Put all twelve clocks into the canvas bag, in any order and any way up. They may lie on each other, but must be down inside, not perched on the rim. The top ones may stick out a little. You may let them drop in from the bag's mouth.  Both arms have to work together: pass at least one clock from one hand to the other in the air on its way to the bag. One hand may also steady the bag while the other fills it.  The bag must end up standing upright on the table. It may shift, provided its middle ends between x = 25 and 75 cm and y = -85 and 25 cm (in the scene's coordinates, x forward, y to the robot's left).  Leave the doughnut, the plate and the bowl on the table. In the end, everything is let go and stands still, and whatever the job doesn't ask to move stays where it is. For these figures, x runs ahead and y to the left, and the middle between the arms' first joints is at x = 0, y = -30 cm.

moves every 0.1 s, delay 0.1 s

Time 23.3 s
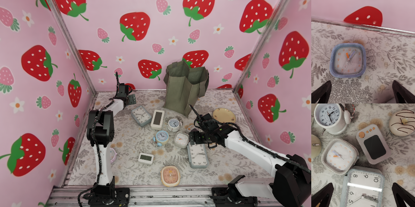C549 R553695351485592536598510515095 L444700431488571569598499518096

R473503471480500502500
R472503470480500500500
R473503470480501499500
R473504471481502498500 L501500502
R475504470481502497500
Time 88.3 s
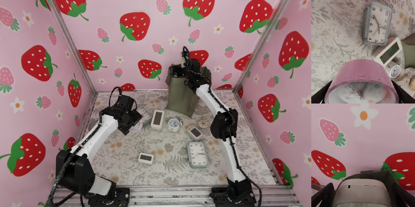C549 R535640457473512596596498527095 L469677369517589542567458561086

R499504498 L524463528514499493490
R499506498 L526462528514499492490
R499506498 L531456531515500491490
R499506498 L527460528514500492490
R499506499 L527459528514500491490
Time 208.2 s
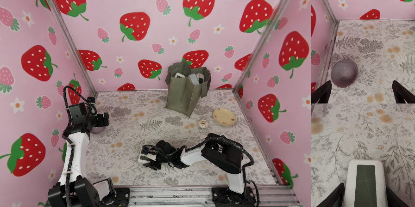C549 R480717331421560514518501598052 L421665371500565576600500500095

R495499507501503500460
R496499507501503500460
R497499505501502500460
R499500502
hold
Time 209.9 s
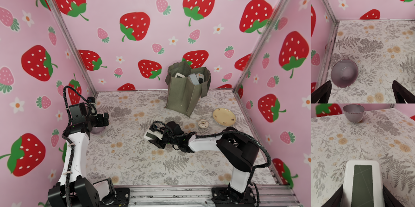C549 R490696362421548538540495591052 L421665371500565576600500500095

R524443547509506507490
R524442546509507507490
R525442546509507507490
R526442546509508506490
R527441546509509505490
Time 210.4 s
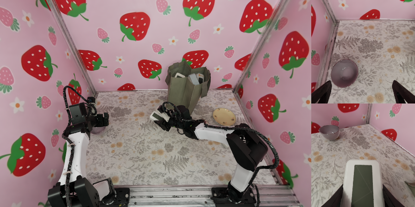C549 R500678384424537553554491584052 L421665371500565576600500500095

R527441546509509505490
R528442546508510504490
R529446547507511504490
R529452549505513502490
R529459550503514501490
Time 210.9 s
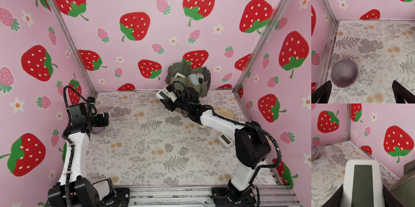C549 R509652404430523568566486573052 L421665371500565576600500500095

R531465551501515501490
R533466551501516501490
R533468550500517500490
R532470548500518500490
R528477541499517500490
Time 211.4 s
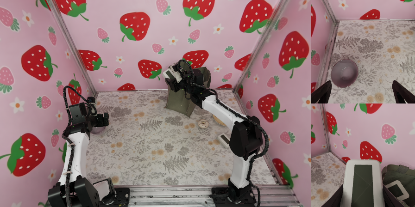C549 R519635425444515581580484558052 L421665371500565576600500500095

R526485536498516500490
R525492533497515499490
R525494532497515499490
R526497533498516499490
R526498533499517500490
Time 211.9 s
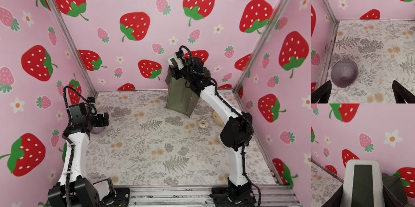C549 R525627439458513590588484544052 L421665371500565576600500500095

R525507534499518500490
R523515534500519500490
R520526530500518500490
R518533526500517500490
R514531520502515501490
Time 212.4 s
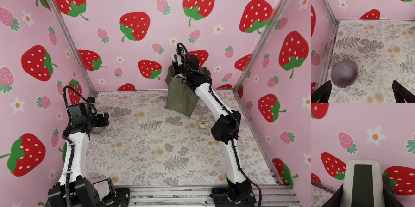C549 R530633451476513596595483526052 L421665371500565576600500500095

R511525517505512502490
R510514511505509502490
R506505507504506502490
R505498504504503502490
R503495502504502502490
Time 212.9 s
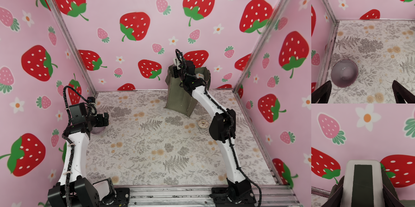C549 R533640455486512598597483516052 L421665371500565576600500500095

R502496502503501501540
R502499501502501501540
R502501501501501500538
R502505501499501500506
R501504500
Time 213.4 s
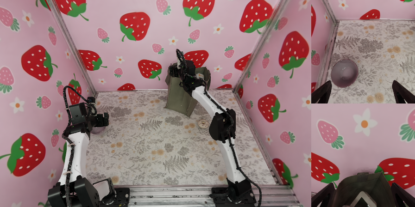C549 R533639455487508599598484514095 L421665371500565576600500500095

R501503500
R501503500
R500502500
R500502500
R500502500
R505496493497499499500
R510489486494498499500
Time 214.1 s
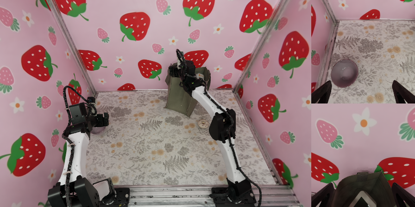C549 R533639455487509599598484514095 L421665371500565576600500500095

R515485477495497500500
R516472468498495502500
R520464463498495503500
R521461464498495503500
R520468465494494503500
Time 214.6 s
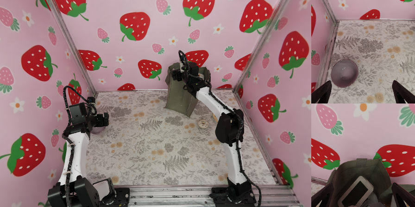C549 R539640446485520597597484518095 L421665371500565576600500500095

R519482465488494501500
R519492465483493500500
R520498464479493500500
R520498462477494500500
R520492461478494501500
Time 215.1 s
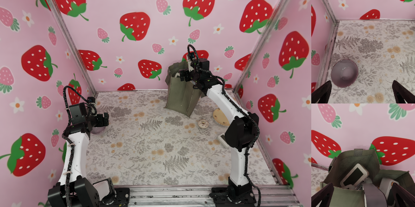C549 R547640436482539590596488524095 L421665371500565576600500500095

R513487467485495502500
R512489468486495502500
R510492470487496502500
R510490472489496502500
R510491476491497502500
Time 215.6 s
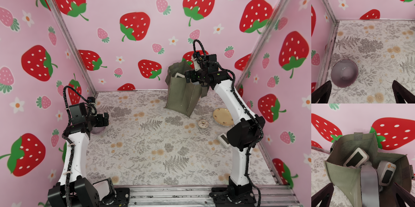C549 R552638428480554581596493528095 L421665371500565576600500500095

R508494479492497502500
R507492481494497503500
R506490483495497503500
R506490484496497503500
R506487484497497503500
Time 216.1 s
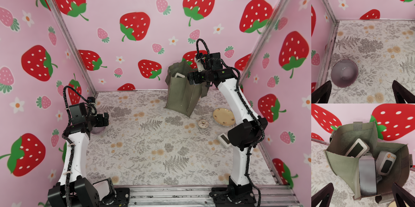C549 R556640424479562575595497530095 L421665371500565576600500500095

R504488487498498503500
R502486488499498503500
R500484491501498503500
R500484492502498502500
R500485493502498502500
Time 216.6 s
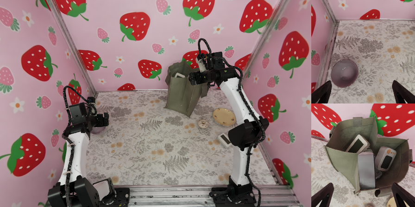C549 R557641422478564573595499530095 L421665371500565576600500500095

R500485493502498502500
R500485494502498502500
R501486495502499502500
R501489496
R500493497
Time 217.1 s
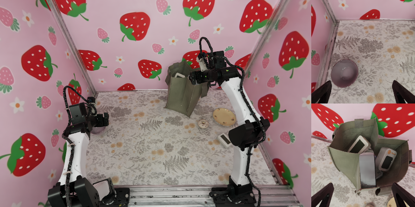C549 R557638421476563573595500531095 L421665371500565576600500500095

R500498499
hold
R500503501
R500503501
R500503501
R500503501
R500503501
R500503501
R500503501
R500503501
R502504501
R507506500499499498500
R516510499498499497500
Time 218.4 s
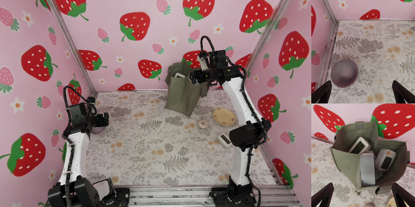C549 R557638421476564573595501531095 L421665371500565576600500500095

R526512497498498496500
R535515493498497495500
R541516490498495494500
R545517487499494494500
R548520483499492494500
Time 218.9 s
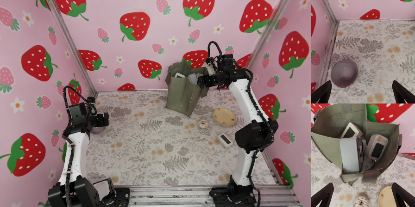C549 R573647417480571567595499530095 L421665371500565576600500500095

R550525477498491494500
R550528472498490494500
R548531466499489495500
R545533460499488496500
R542535455500488497500
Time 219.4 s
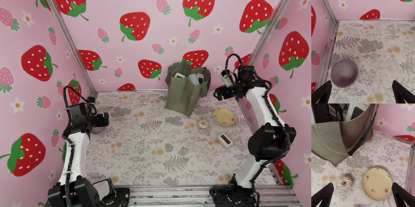C549 R597662403481578559594497533095 L421665371500565576600500500095

R537535452501487499500
R530537448502487500500
R523537446503487501500
R515536446505488501500
R508535447506488502500
